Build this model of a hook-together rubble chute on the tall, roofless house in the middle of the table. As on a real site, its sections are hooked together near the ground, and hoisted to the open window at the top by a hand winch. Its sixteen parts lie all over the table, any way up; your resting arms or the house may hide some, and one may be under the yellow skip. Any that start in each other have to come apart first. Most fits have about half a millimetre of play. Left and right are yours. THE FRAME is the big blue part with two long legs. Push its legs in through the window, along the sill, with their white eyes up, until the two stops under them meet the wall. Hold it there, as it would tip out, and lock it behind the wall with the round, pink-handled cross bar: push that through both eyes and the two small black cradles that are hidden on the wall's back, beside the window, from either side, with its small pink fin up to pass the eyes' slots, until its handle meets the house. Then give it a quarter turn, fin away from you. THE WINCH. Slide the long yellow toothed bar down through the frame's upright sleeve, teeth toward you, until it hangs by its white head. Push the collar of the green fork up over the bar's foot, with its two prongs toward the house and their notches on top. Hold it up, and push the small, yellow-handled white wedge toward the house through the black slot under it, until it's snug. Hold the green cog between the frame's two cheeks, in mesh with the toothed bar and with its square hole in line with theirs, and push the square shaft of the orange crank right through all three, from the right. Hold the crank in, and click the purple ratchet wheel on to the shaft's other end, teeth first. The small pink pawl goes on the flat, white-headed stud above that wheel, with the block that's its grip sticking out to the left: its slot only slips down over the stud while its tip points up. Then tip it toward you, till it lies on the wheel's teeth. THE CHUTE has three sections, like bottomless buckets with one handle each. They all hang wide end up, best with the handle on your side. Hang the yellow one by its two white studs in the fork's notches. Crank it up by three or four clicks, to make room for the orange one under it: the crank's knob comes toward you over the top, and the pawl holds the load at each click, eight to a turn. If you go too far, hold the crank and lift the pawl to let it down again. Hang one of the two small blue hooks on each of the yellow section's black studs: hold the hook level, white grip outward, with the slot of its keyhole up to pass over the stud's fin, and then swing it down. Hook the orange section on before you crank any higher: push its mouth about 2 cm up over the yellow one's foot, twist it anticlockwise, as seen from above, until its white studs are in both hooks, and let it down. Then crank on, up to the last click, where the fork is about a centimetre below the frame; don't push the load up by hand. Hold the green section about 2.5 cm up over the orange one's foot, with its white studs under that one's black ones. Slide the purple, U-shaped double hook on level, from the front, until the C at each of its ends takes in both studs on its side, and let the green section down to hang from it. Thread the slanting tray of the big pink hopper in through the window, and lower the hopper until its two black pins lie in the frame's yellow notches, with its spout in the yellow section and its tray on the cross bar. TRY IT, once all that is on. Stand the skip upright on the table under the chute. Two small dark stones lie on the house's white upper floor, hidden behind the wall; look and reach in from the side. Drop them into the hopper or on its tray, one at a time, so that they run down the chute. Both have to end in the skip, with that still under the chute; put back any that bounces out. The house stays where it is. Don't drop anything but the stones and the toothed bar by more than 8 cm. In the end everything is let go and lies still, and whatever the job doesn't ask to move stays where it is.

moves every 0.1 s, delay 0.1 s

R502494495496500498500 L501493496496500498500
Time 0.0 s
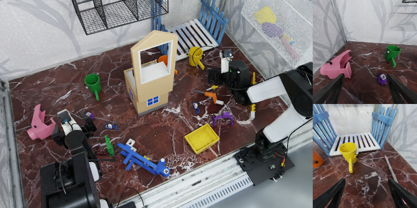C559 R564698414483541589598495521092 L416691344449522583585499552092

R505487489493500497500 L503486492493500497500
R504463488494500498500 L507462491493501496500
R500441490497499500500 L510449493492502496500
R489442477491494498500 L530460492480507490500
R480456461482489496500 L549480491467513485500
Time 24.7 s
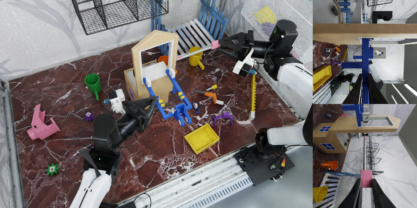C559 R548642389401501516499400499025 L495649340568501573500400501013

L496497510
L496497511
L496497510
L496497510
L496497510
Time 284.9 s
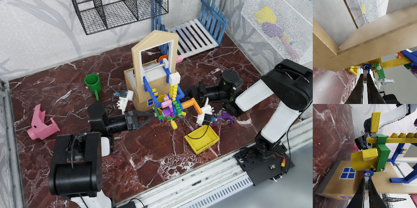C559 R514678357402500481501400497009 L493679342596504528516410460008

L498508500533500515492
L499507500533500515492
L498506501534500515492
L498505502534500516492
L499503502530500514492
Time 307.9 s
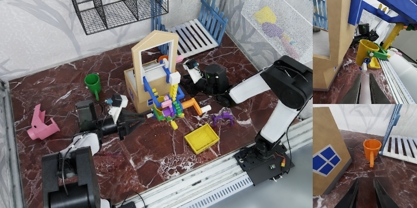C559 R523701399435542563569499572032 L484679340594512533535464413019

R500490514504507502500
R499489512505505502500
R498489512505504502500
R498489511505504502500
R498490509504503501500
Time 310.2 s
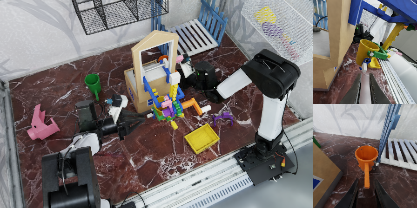C559 R516703410439538570575499566032 L484679340593512533535464414019

R500499501500500500494
R500499501500500500494
R500499501500500500490
R500499500500500500494
R501500500499500500476
R501500500499500500479
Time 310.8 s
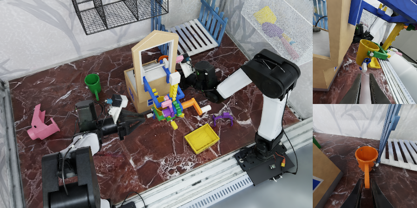C559 R516702410439537570575499566015 L484679340593512533535464414019

R501500500499500499492
R500500500499500500492
R500500500499500500492
R502496498498500498492
R503492497497500497492
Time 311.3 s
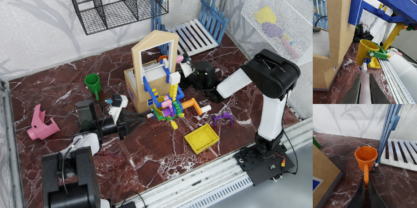C559 R516702410439538570575499566009 L484679340593512533535464414019

R502481498498500498492
R500470500501500501492
R499473501502500502492
R499480502503500502492
R499490501
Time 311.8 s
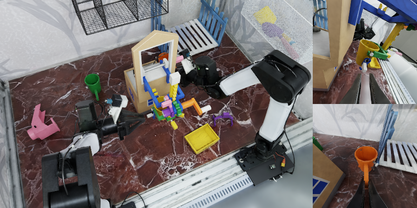C559 R517697410440540569575499566009 L484679340593512533535464414019

R500494500
R500493501
R499492501
R499492501
R499492501
R499492501
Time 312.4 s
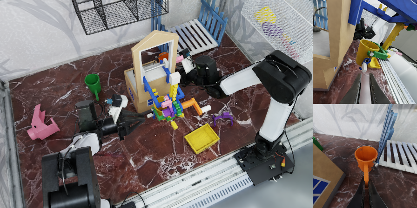C559 R517696410440540569575499566009 L484679340593512533535464414019

R499494501
R499496501
R500498501
hold
hold
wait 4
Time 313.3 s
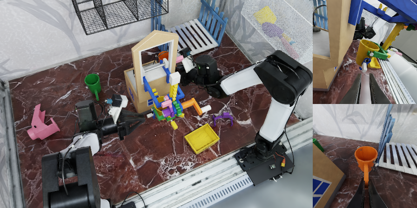C559 R517695410439539570575499566009 L484679340593512533535464414019

hold
hold
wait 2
R506497488497505501492
R512493477495510502492
R517489462493512503492
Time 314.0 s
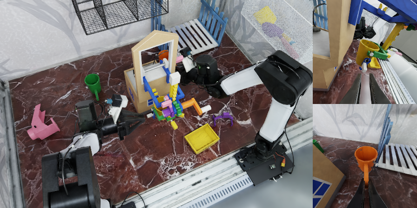C559 R517693409440537571576499565009 L484679340593512533535464414019

R520492452491512503492
R525499451490512501492
R529504452490512500492
R535509454490513500492
R539512455491513499492
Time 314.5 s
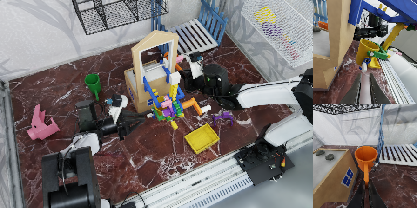C559 R521679391443532576581508558009 L484679340593512533535464414019

R545516457492514499492
R549519459493515499492
R552524461495516498492
R553527462496517498492
R538534461499513494492
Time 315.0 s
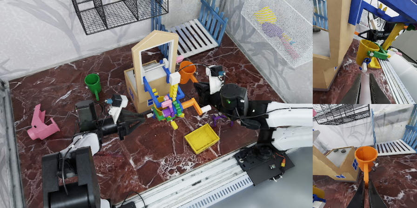C559 R534675372447527581585518549009 L484679340593512533535464414019

R524538461502509490492
R502544463504500484492
R488546466505492480492
R483541472505489481492
R481533475504487486492
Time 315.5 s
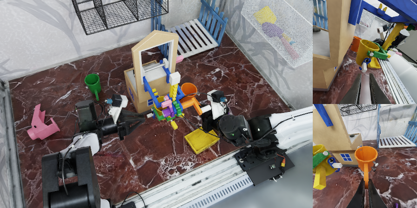C559 R533685354445530578583508556009 L484679340593512533535464414019

R483525478503488491492
R484523480502488492492
R482520479499487495492
R481517478498487498492
R480513481498485498492
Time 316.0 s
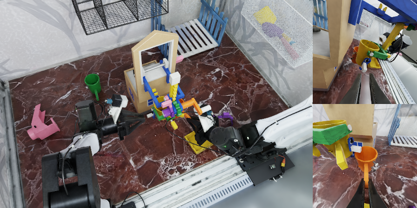C559 R526691346437533570574500567009 L484679340593512533535464414019

R478511482500483497492
R479508485500483496492
R481508487501484496492
R482508488500485496492
R483508490500488497492
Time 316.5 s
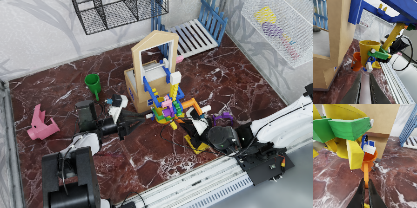C559 R518693341427534559562500578009 L484679340593512533535464414019

R489507494500492497492
R493505496500495498492
R496505497500497498492
R498506498500498497492
R499507499500499497492
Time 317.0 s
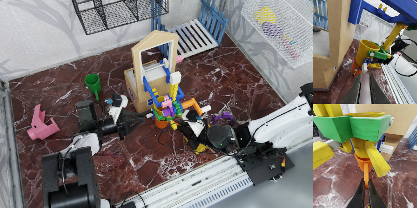C559 R515693339422534553556500583009 L484679340593512533535464414019

R499507500500499497492
R500507500500499497492
R500505500
R500503500
R500502500
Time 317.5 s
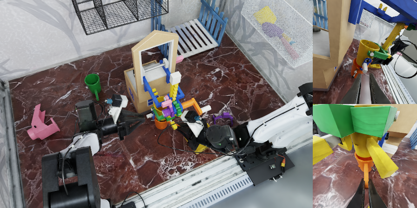C559 R515695339422536552555499584009 L484679340593512533535464414019

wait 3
R502502499498500499492
R502502498497500498492
R501498498497500499492
R500493499497500501492
R501493499497500502492
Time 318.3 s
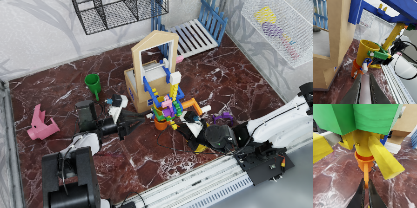C559 R514695339422537551554499584009 L484679340593512533535464414019

R502497499
R502500499
R502501500
R502501500
R502500500
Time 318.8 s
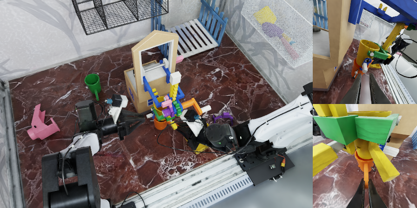C559 R514693339422537550554500584009 L484679340593512533535464414019

hold
hold
hold
hold
hold
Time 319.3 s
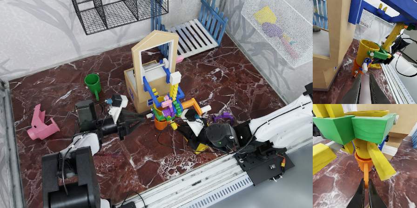C559 R514693339422537550554502584009 L484679340593512533535464414019

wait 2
R501500500500501499492
hold
R501499500
R500498500
R500497500
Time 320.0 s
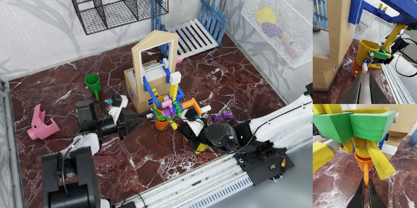C559 R515694339422538550555502584009 L484679340593512533535464414019

R500496501
R501496501
R501497501
R501496501
R500495501
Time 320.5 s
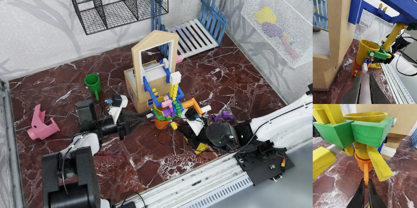C559 R515693339422538550555502584009 L484679340593512533535464414019

R500495501
R500497501
hold
hold
hold
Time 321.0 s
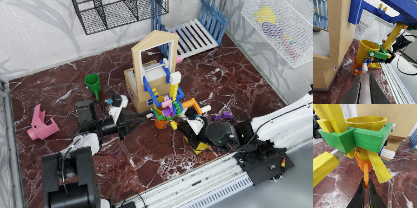C559 R514691339422538550555502584009 L484679340593512533535464414019

hold
hold
hold
hold
hold
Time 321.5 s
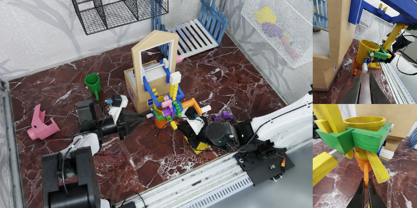C559 R515691339423538551556501583009 L484679340593512533535464414019

hold
hold
R501498498500499499492
R502497498501498498492
R500493496501496499492
R498492494501494499492
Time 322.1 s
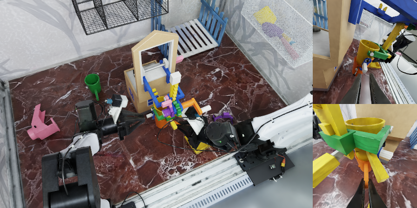C559 R515690339423538551556501583009 L484679340593512533535464414019

R497493494501487500492
R497494494501480500492
R499498497501477500492
R501504496502475499492
R501507494502474499492
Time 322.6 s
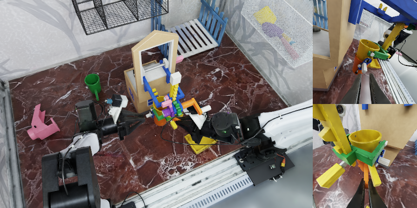C559 R515686340417536542546502589009 L484679340593512533535464414019

R501505493502473500492
R501503492502473501492
R501502491502472501492
R501502491502477501492
R501502491501482502492
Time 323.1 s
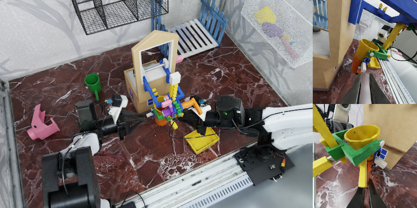C559 R516687345411538524527501596009 L484679340593512533535464414019

R500503491501486501492
R500503495500490501492
R501503498500492501492
R501502500500493501492
R500501497501493502492
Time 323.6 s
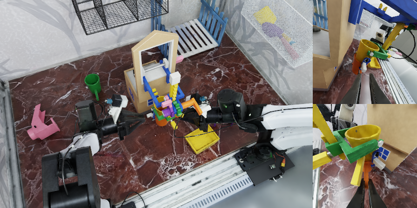C559 R517688346409538516518502598009 L484679340593512533535464414019

R499501495501494502492
R498500494501495502492
R498499495501495502492
R499500495500495501492
R499500495500495502492
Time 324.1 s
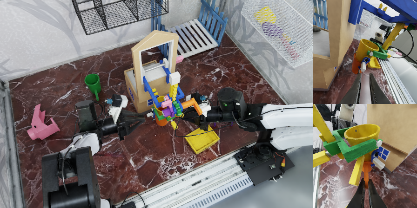C559 R517688346409538515517502599009 L484679340593512533535464414019

R499500496500496501492
R499500497
R500501497
hold
hold
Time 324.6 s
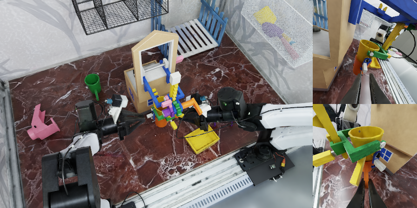C559 R517687345408537511513502599009 L484679340593512533535464414019

hold
hold
R501502500
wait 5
R501501502500505500492
R501501503500509501492
R501502503501509500492
R500501501500506501492
R500501501500505500492
R500501502500504500492
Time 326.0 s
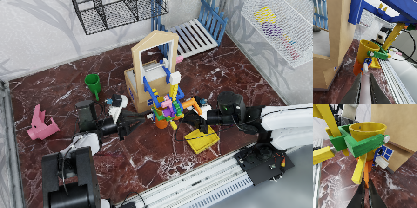C559 R517689344408537514516501599009 L484679340593512533535464414019

R500501502500503500492
R501501503499503500492
R501501502
R500501502
R500501502
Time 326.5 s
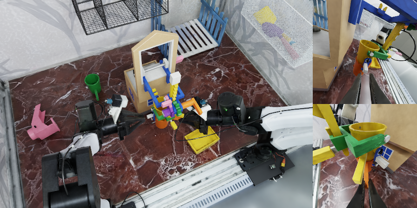C559 R517689344408537516517500599009 L484679340593512533535464414019

hold
hold
R500501501500501500514
R500501501500500500514
R500501500500500500512
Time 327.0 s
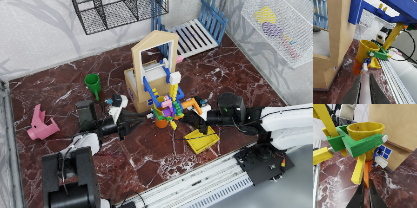C559 R517689344409537517519501598016 L484679340593512533535464414019

R501502500
R501502500
R501502500
R501502500
R501502500
R501502500
R501502500
R501502500
R501502500
R501502499
R501502499
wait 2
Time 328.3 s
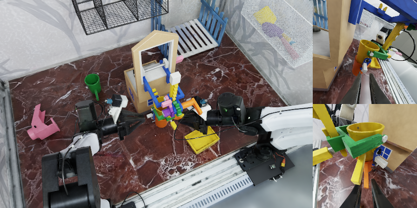C559 R517689344409537517519501598022 L484679340593512533535464414019

hold
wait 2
R514502495500499496500
R528505491499498493500
R533506495506497490500
R531512500511495486500
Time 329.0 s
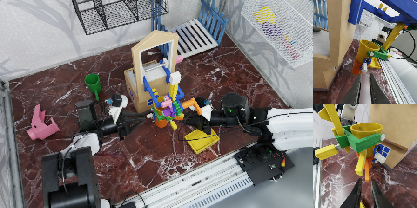C559 R521687343409537518519500598022 L484679340593512533535464414019

R526519506517493481500
R523518511521492480500
R519498518525492486500
R515477523529492492500
R510456523532492499516
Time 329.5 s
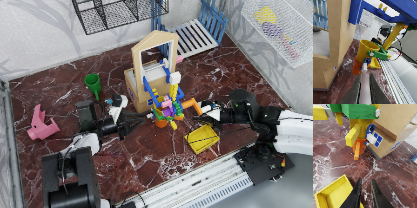C559 R532692350417548526516475596022 L484679340593512533535464414019

R506447520533491502516
R505445513533490503508
R504444510533490504500
R503446502532488504500
R502448497532486504500
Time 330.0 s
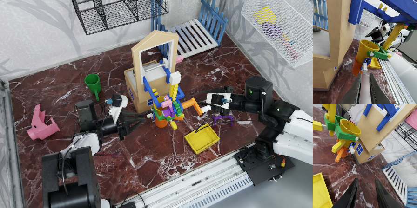C559 R537674359414532539514440579037 L484679340593512533535464414019

R500453486531482505500
R498458478530480505500
R496460470531477505500
R496461466532476505500
R498463462533474506500
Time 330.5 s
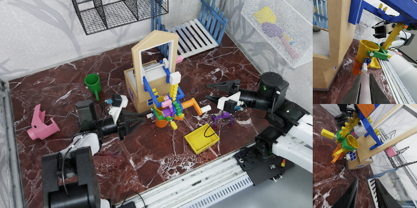C559 R538662356407517533506419559037 L484679340593512533535464414019

R499463459535473506500
R501465456535473506500
R501467454535472506500
R503469456533474507500
R504472459530475507500
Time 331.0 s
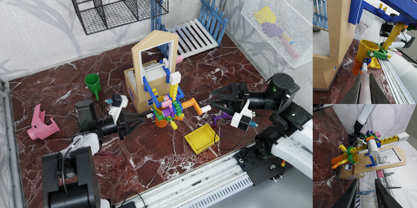C559 R538653342400503506498403523037 L484679340593512533535464414019

R504479464524479506500
R504483469518483504500
R504487478512488503500
R503488486508493503500
R502492491505495502500
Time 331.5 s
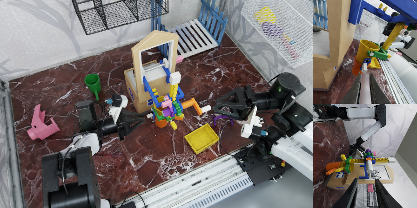C559 R540649332401499487501400501037 L484679340593512533535464414019

R501492493504497501500
R501493495503497501500
R501493495503498501500
R501494496
R501496497
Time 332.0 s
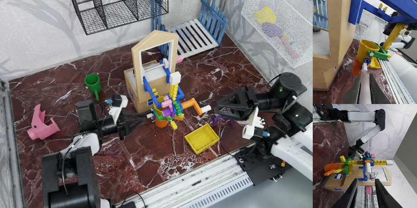C559 R540648331401499484502400498037 L484679340593512533535464414019

R500498498
hold
hold
hold
hold
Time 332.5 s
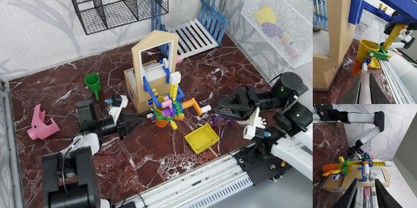C559 R540647330401498483502400497037 L484679340593512533535464414019

hold
hold
R497498504500502501500
R493497506500504501500
R487497506501504502500
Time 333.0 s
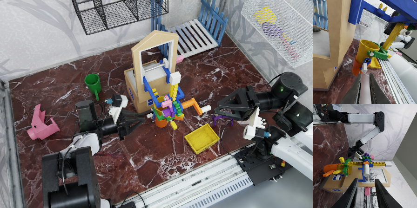C559 R540647330402498483502400497037 L484679340593512533535464414019

R482496508500505502500
R480496508500505502500
R481496509500506502500
R486495509501506502500
R488494508501506502500
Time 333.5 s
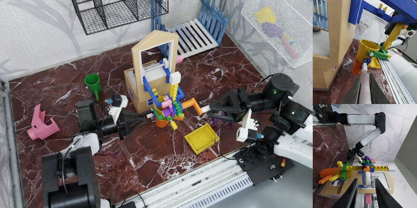C559 R534647328402499481501400499037 L484679340593512533535464414019

R490494507501504502500
R490494504501503503500
R491495505501503503500
R495496503501501502500
R497498502500501501500
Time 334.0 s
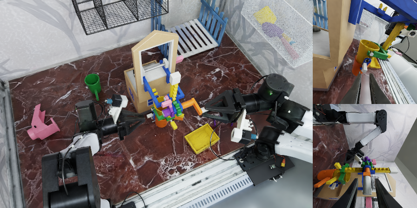C559 R530647328402499482501400499037 L484679340593512533535464414019

R499499503
R499498503
R499498503500501501495
R499498503500501501495
R499498503500501501492
R500498504500501501495
